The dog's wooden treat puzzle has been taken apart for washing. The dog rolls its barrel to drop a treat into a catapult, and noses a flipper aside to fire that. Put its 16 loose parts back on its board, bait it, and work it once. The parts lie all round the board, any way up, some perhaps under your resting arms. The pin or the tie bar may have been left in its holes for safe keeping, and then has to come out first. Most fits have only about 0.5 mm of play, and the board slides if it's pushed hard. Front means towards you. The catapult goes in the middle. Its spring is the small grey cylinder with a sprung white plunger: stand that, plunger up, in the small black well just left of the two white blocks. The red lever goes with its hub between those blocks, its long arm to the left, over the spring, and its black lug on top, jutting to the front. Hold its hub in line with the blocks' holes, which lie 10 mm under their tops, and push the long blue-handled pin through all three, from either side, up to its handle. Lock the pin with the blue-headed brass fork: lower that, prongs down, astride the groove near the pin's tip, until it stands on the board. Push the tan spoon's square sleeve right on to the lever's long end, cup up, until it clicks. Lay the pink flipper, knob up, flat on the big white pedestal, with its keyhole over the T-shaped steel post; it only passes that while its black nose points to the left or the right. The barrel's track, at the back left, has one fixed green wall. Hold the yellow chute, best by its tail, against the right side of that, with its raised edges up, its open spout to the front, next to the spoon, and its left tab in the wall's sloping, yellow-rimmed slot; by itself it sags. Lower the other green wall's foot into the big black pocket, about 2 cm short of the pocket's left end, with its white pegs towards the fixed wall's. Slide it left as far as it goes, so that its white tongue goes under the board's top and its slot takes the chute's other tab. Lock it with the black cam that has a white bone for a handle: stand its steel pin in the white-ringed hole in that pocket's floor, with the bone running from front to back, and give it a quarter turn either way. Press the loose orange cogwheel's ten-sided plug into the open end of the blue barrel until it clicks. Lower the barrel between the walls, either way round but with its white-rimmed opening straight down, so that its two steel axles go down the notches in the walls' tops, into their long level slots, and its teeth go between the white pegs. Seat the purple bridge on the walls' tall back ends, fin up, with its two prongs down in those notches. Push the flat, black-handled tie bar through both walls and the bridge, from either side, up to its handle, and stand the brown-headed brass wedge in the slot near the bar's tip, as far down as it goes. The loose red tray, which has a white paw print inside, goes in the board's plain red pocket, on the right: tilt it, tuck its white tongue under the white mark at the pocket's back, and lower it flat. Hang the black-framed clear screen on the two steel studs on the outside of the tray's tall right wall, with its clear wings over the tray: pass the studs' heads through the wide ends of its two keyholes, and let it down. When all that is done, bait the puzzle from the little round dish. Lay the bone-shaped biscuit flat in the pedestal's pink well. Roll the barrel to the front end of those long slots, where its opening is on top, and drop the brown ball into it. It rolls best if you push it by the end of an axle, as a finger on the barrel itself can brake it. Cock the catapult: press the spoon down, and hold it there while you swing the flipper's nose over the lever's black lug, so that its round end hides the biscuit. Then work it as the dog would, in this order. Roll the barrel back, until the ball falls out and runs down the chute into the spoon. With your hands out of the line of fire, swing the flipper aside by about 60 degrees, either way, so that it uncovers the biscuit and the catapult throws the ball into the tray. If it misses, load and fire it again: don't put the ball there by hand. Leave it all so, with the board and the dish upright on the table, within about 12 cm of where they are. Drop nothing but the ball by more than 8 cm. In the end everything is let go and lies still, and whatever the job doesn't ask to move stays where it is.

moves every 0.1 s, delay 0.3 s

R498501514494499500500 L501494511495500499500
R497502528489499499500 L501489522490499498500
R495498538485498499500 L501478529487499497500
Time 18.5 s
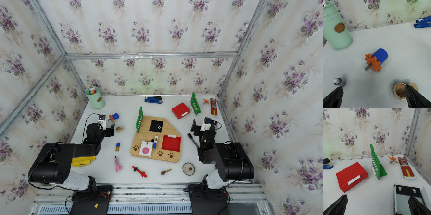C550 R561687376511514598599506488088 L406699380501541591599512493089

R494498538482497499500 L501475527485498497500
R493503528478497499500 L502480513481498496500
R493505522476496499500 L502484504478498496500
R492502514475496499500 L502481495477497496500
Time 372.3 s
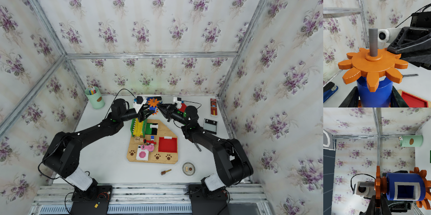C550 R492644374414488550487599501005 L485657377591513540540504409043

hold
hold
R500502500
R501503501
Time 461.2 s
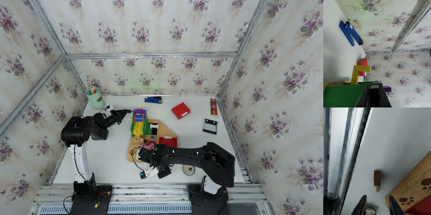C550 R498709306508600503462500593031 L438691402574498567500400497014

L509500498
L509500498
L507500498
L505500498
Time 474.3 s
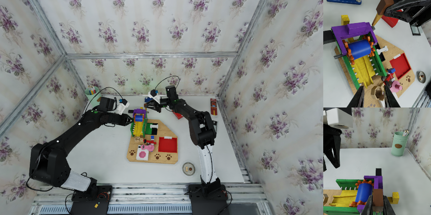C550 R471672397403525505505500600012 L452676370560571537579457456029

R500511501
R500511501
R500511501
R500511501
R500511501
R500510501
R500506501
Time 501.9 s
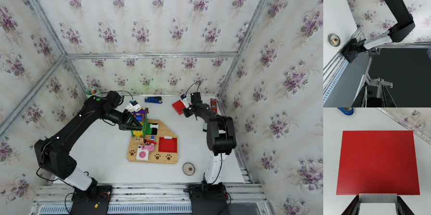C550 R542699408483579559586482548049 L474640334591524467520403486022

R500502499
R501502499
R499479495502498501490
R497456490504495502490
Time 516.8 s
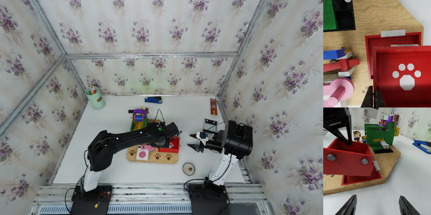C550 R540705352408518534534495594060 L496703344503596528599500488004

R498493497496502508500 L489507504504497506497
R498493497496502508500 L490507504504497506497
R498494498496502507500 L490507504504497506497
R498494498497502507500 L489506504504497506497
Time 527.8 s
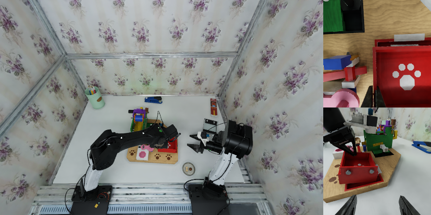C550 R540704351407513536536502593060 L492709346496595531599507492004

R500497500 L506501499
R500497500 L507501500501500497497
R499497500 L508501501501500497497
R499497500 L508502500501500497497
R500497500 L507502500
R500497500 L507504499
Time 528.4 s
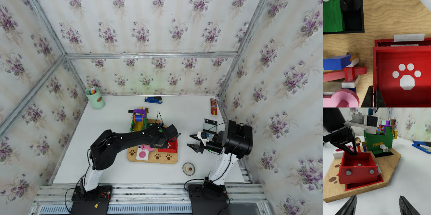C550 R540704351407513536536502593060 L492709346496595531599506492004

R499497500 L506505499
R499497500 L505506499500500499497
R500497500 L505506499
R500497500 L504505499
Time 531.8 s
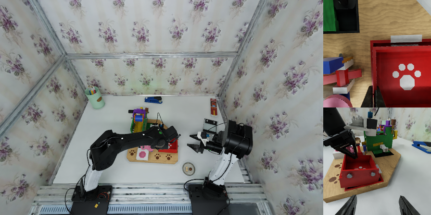C550 R540704351407513536536502593060 L494711346500594534600502493004

R499497500 L499503510503499499497
R500497500 L499502512503499499497
R500497500 L499502514504498499497
R500497500 L500501515504498498497
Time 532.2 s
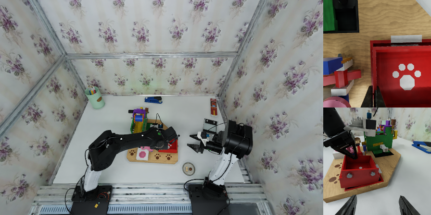C550 R540704351407513536536502593060 L494712346502594534600501493004

R499497500 L499501513504499499497
R500497500 L499500511503499499497
R500497500 L499500509
R500497500 L499500509
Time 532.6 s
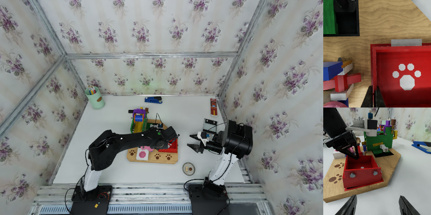C550 R540704351407513536536502593060 L494712348502593536600500493004

R500497500 L499500509
R499497500 L499500508
R499497500 L499500508
R500497500 L499500509
R500497500 L499500508
R499497500 L499500508
R499497500 L499500508
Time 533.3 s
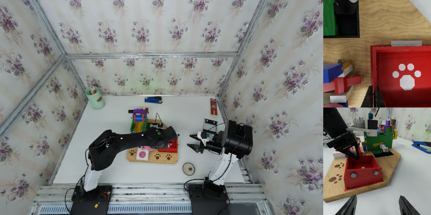C550 R540704351407513536536502593060 L494712348502593537600500494004

R500497500 L499500508
R500497500 L499500508
R499497500 L499499507
R499497500 L499499506
R500497500 L499499506
R500497500 L499499506
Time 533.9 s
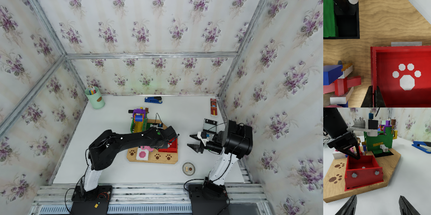C550 R540704351407513536536502593060 L494712349502593537600500493004

R499497500 L499499506
R499497500 L500499506
R499497500 L500500506
R499498500 L500500506
R500497500 L500499506
R500497500 L500499506
R499497499 L500500506
R499497499 L500499506
R499497499 L500501500502500500497
R499497499 L500503495502501500497
R499497499 L500504494
R499497500 L500505493502502501497
R499497499 L500506491502502501497
R500497499 L499507491503502501497
R499497499 L499508491503502501497
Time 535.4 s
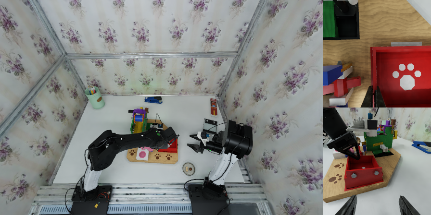C550 R540704351407513536536502593060 L494713349503592539600500493004

R499497499 L498509490502502502497
R499497500 L498509490502502502497
R500497500 L498508492502501502497
R500497500 L498508493502501501497
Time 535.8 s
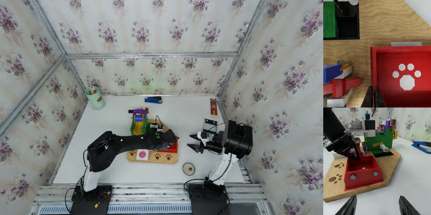C550 R540704351407513536536502593060 L494714349503589545600500493004

R499497500 L498507495502501501497
R499497500 L499506496503500501497
R500497500 L499505496
R499497500 L498505496
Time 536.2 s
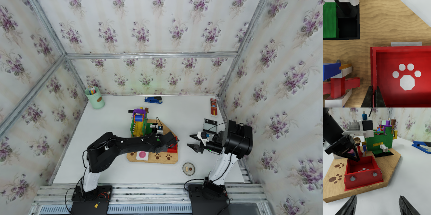C550 R540704351407513536536502593060 L494715348503587549600500493004

R500497500 L499505496
R500497500 L499505496
R500498500 L498505496
R499497500 L498505496
R499497500 L498505496
R500497500 L498505496
R500498500 L498505496
R499497500 L499505496
R499497500 L499504496
R500497500 L498505496
R499497500 L499505496
R499497500 L499504496
R499498500 L498505496
R500497500 L498505496
R499497500 L499504496
R499497500 L499504496
R499497499 L499504496
R499497499 L499505496
R499497499 L499504496
R499497499 L498505496
R499497500 L498505496
R500497500 L499504496
R500497500 L499504496
R497498497493496491461 L499501496500501501514
R495498494485493482461 L499497495500501501507
R499506495476496471479 L498490491500501501505
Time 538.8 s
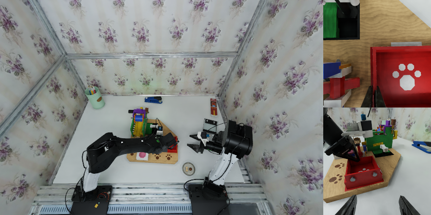C550 R540704351407513536536502593060 L494715348504587550600500493004

R504517496470500464500 L496484485
R515530504468512461500 L495474481498501503500
R525537512471521459500 L494464478497502503500
R534535523478530462500 L489446493493510505500
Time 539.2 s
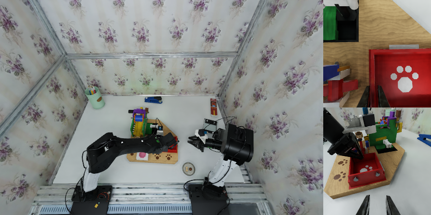C550 R538702350410535528533508594022 L494714349504586552600499493011

R539531530484535465500 L484433509489519508500
R543523537492540470500 L472433521485529509500
R544516542498542473500 L458442526482536511500
R544507545505544477500 L450457517481544511500
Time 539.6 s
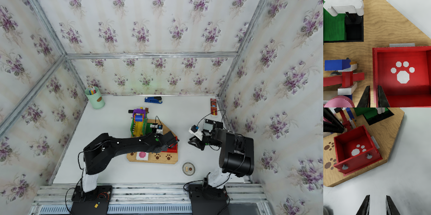C550 R543710352434569529553516583022 L493704350505587550599501488011

R544499549510545481500 L453466509481549509500
R543491549515545485500 L457471503485553503500
R542485550519545488500 L461471502489554498500
R539480548523543492500 L463472502495554493500
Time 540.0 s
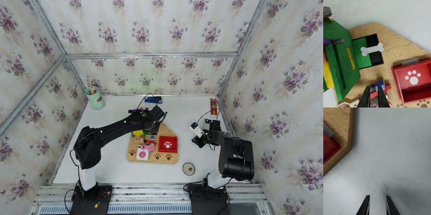C550 R553716359464583543582506557022 L478689368509592538592506462011

R537475546526542494500 L466471504500554490500
R536473543528541498500 L467474504507554487500
R535472540530541500500 L468476505512553485500
R534476535531539503500 L471482504517550485500
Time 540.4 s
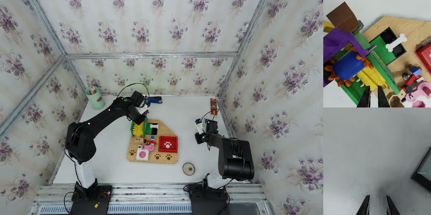C550 R561716368490579560597495523022 L459685378521595525570503428011

R532478531532538504500 L475489504520547485500
R529483535528529503500 L484495500520542486500
R525486541524521501500 L490496498521537487500
R520482535520514499500 L504492494515527488500
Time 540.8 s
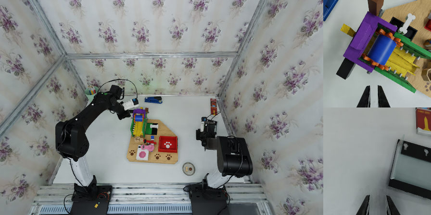C550 R568716374512567573599496488022 L441685386538589524538508408011

R515475529517510498500 L515487491510519490500
R512471522516507497500 L521481490506514491500
R510474519513506497500 L521482488503510492500
R509477516511506497500 L519484486500508492500
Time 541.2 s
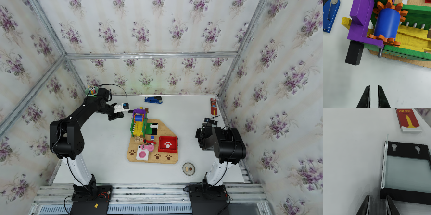C550 R571719380520561577597500475022 L433688388548584526517521404011

R509479515510505497500 L519484486499506492500
R509480514510505497500 L518485485499506492500
R509480514510505497500 L518485486499506492500
R508480514510505497500 L518485485498506493500
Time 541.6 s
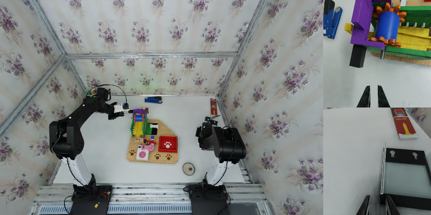C550 R572718381520559578597501474022 L434688389550582527513524404011

R508481514510505497500 L518485485498505493500
R508481514509505497500 L518485485498505493500
R509481513509505497500 L517485485498505493500
R509482513509505497500 L517486485498505493500
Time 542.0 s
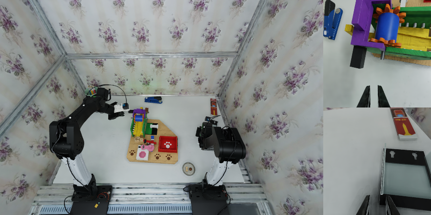C550 R572717381520558579597501474022 L434687389550582527512524404011

R509482513509505497500 L517485485498505493500
R508482513509505497500 L517485485498505493500
R508482513509505497500 L517485485498505493500
R508482513509505497500 L517485485498505493500
R509482513509505496500 L517485485498505493500
R509482513509505496500 L516487485498505493500
R508483512508504497500 L513489488498504494500
R507486510507504497500 L508495492498502496500
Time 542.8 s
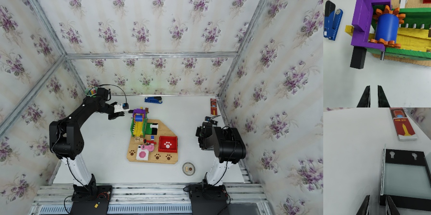C550 R572717381521558579596501473022 L435686389552581527512524404011

R506487510507503498500 L505499495498501498500
R506487509507503498500 L504500496
R506487509506503498500 L503500496
R505488509506503498500 L503500496
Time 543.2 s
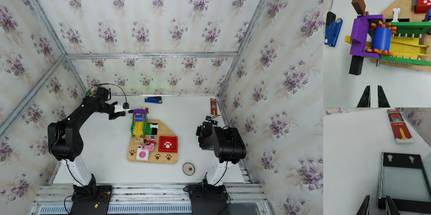C550 R573716382523556579596501472022 L437684387555579525510524403011

R505488509506503498500 L503500496
R505488509506503498500 L503500496
R507491515506504498500 L503500496
R510494521505505498500 L503500496
R511498524505506499500 L502500496
R511500522504506499500 L502500497
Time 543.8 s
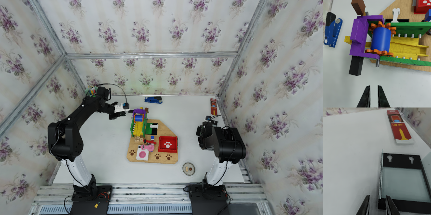C550 R573715383523555580596501471022 L438684386555579525510523403011

R509499516503506499500 L501500498
R508498513503505499500
R508498511503504499500
R507501509502503499500
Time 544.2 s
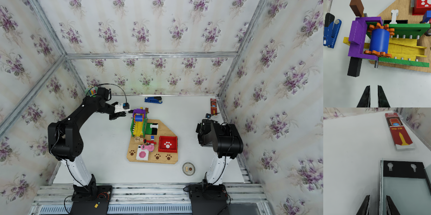C550 R575717389526555580595501468022 L438684386556579524510523403011

R507502509502502499500
R507501509503502499500
R508499510503502499500
R506498510503502498500
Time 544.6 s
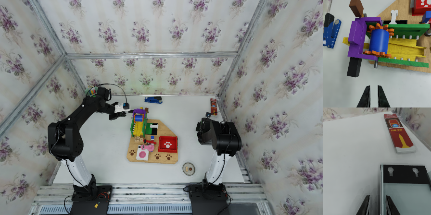C550 R576718391527555579594501467022 L438684386556579524510522403011

R506496510504501498500
R505496508503501498500
R505496506503501499500
R504495506503501499500
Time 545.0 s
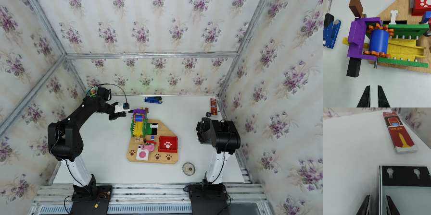C550 R576719393527555579594501466022 L438684386556579524510522403011

R504496505503501499500
R503496504503501499500
R503497504503501499500
R503496504503501499500
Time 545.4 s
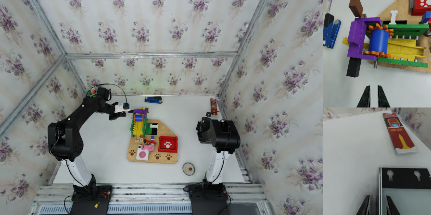C550 R577719393528554579594501466022 L438684386556579524510522403011

R503496504503501499500
R503496504503501499500
R503496504503501498500
R503496504503501499500
R503497503
R503497503
R503497503
R503497503
R503497503
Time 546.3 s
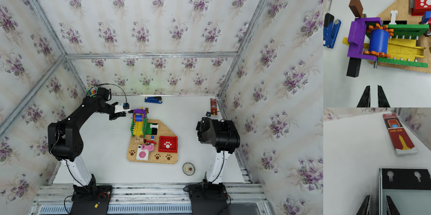C550 R577719394528554580594502466022 L438684386556579524510522403011

R503497503
R503497503
R503497503
R503497502
R503498502
R502498501
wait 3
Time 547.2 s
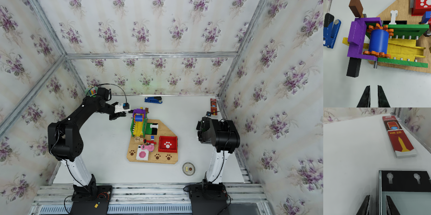C550 R577718394528552580594502466022 L438684386556579524510522403011

R501499500500500499479
R501499500500500499479
R501499500500500499493
hold
hold
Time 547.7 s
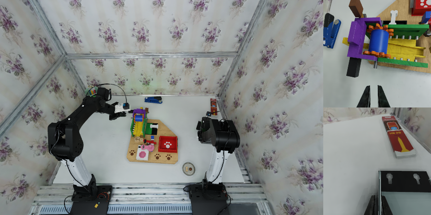C550 R578718394529552580594501466002 L438684386556579524510522403011

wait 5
R500490500
R500479500
R494466501497498499498
R489454502495496497498
R474457503487490493498
R460471498479484489498
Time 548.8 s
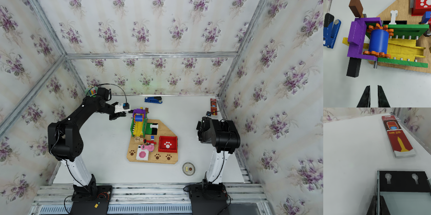C550 R578717394529554579594500466003 L438684386556579524510522403011

R447491485469478486498
R444504471463475483498
R448506458460473481498
R452500451461472480498
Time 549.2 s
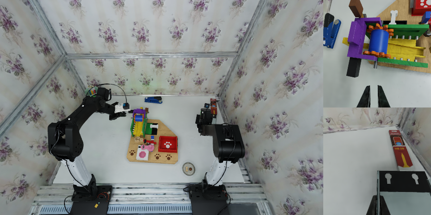C550 R568703398523560576597490478003 L438684386556579524510522403011

R457494444462470479498
R462490439463469478498
R468487433463468478498
R472484428464467477498
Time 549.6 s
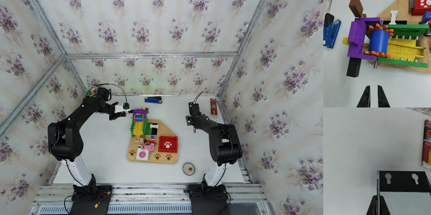C550 R550704390516581557595472514003 L438684386556579524510522403011

R478480425464467477498
R483477422464466476498
R490474424465467477498
R496474426466468477498
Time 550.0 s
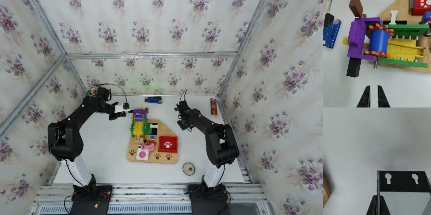C550 R536701375517592534577466554003 L438684386556579524510522403011

R502475426466469476498
R505474427465468475498
R507477432466470475498
R508480438468472476498
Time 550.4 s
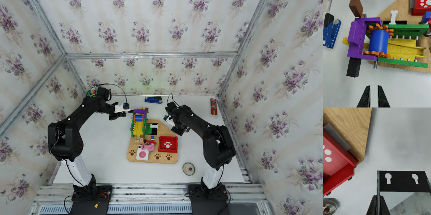C550 R528693359525595517549473583003 L438684386556579524510522403011

R507491449473478479498
R505499458477483481498
R502506470483490485498
R500510479488495489498
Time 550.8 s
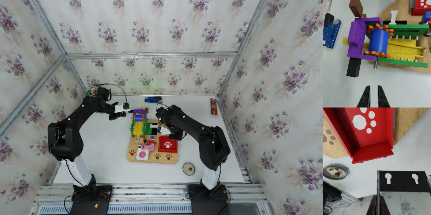C550 R524689345538592503518489598003 L438684386556579524510522403011

R504504484492497492498
R507498486494499493498
R509494487494500494498
R509494486494500494498
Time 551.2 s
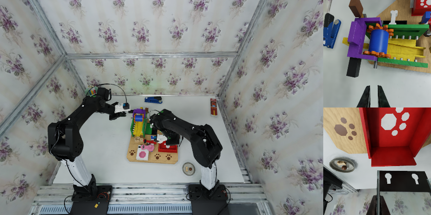C550 R521694341545589498509497600003 L438684386556579524510522403011

R509494486494500494498
R509494486494500494498
R509494486494499494498
R509494486494499494498
R509494486494500494498
R509494486494500494498
R509494486494500494498
R509494486494500494498
R509494486494500494498
R509494486494499494498
R509494486494499494498
R509494486494500494498
R509494486494500494498
R509494486494500494498
R509494486494499494498
R509494486494500494498
R509494486494500494498
R509494486494500494498
R509494486494499494498
R509494486494499494498
R509494487494500494498
R510494487494500494498
R510494487494500494498
R510494487494500494498
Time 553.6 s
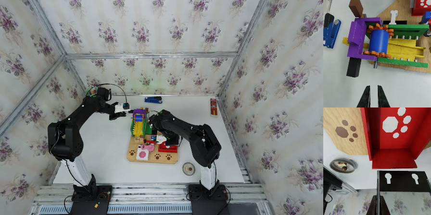C550 R521694341545589498509497600003 L438684386556579524510522403011

R510494487494500494498
R508494487495500494498
R504495487496500495498
R501497490497500496498
R499499492497500497498
R501500494497501497498
R502500494497501497498
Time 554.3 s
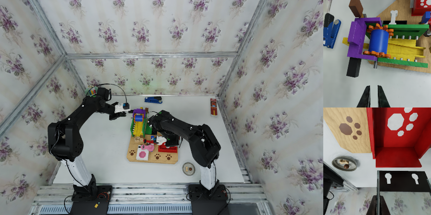C550 R521694339547588497508499600003 L438684386556579524510522403011

R503499494497501497498
R503498494498501498498
R504497494498501498498
R504497493498501498498
